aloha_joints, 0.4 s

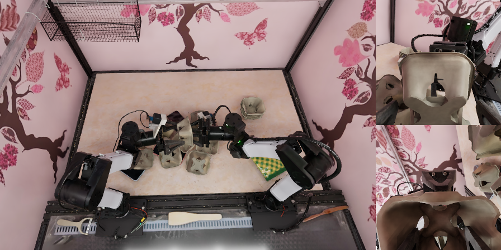R joints 37 93 35 54 -48 101, 246 32 191, 9 99 -6, -26 -3 -96, 52. L joints -18 84 21 61 62 -14, 245 64 189, 15 -99 -2, -95 -16 26, 92. Camera -126 47 917, 49 -2 -87, -4 -100 0
[-0.319, 1.458, 0.368, 1.070, 1.085, -0.245, 0.99, 0.638, 1.624, 0.605, 0.935, -0.843, 1.765, 0.57]

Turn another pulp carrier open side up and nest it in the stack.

[-0.193, 1.282, 0.295, 0.865, 1.155, -0.120, 1.00, 0.580, 1.532, 0.627, 0.700, -0.894, 1.646, 0.71]
